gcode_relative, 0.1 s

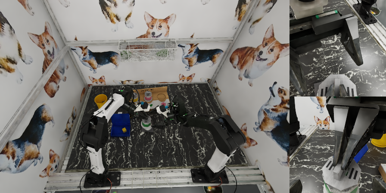R 290 12 166, -11 98 -16, 99 12 4, 90. L 293 46 180, -28 -79 -55, -94 33 0, 8. Camera -119 58 878, 64 -1 -77, -3 -100 -1

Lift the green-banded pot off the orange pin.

T1 G91 G1 X4.9 Y-8.4 Z9.0 A0.2 B-0.7 C-0.8 S90.4
T2 G91 G1 X2.5 Y12.7 Z-2.3 A3.3 B-1.1 C3.1 S0.0
